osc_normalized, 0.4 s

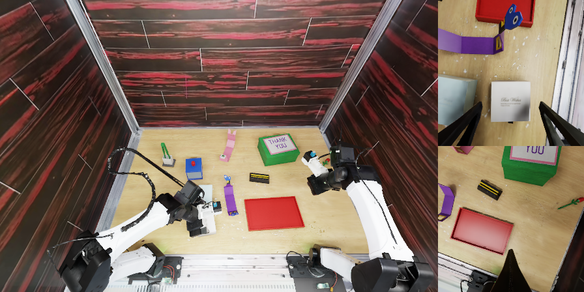R 253 -297 190, 39 17 -91, 37 -93 -1, 0. L 155 116 72, 7 -46 -88, -99 -17 1, 93. Camera -123 50 883, 64 1 -77, 0 -100 -1

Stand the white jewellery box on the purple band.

[0.000, 0.000, 0.000, 0.000, 0.000, 0.000, 1.00, 0.008, -0.022, -0.086, 0.000, 0.000, 0.000, -0.99]
